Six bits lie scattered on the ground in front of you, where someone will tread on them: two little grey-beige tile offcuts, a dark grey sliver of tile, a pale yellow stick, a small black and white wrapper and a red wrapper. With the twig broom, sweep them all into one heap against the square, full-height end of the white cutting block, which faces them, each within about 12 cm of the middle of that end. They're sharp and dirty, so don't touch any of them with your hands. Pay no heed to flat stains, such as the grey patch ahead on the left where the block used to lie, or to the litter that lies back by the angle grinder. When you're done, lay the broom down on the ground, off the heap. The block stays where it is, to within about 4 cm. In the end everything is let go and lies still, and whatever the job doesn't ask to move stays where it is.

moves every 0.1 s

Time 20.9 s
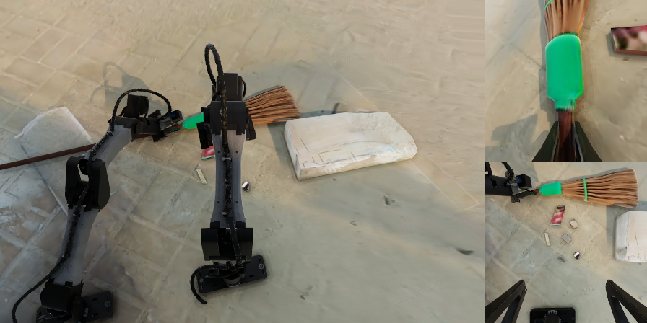C559 R491690386491589545597498523093 L443761446563564545527537411018

L499503502499496501483
L498503502499497501483
L498503502499497501490
L498503502499497501490
L498503502499497501490
L499503502499497501490
L499503501499497501490
L499503501
L499503501
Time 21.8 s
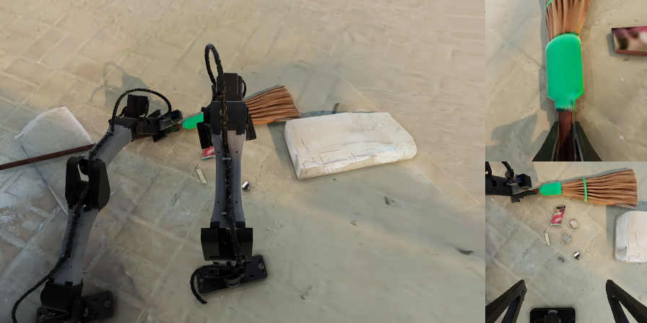C559 R491690386491589545597498523093 L443761446563564545527536411018

L499503501
L490494498499496502490
L480486495499495502490
L467481491499493503490
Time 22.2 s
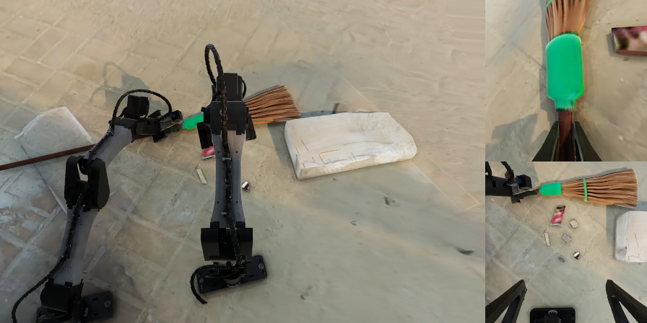C559 R491690386491589545597498523093 L443761445562564546528537411018

L458475487497492503490
L448470488498492504490
L439470490500492504490
L434469491502493504490
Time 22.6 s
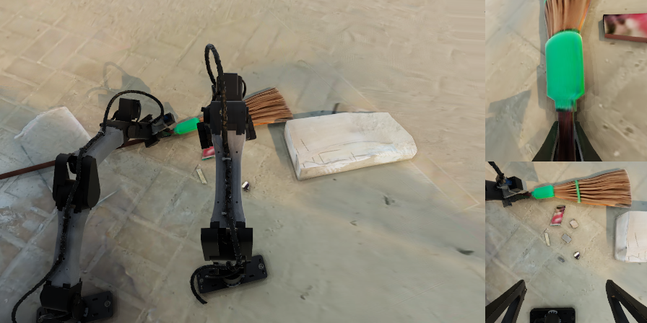C559 R491690386491589545597498523093 L434761439558568544532531410018

L433466493504493504490
L434467494506494503490
L436466494507495502490
L439466494508495502490
